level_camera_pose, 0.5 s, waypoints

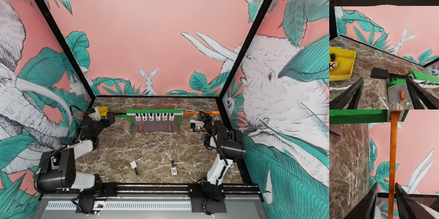R 258 747 567, -35 5 94, 2 -100 6, 38. L -362 720 527, 20 24 95, 87 -49 -6, 90. Camera 897, 1 78 63, 100 -1 0
R564687392465505594502400506038 L410680382520524595587451494090

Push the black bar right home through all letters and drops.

R568684393470501595501400501037 L410680383522523595587451492091
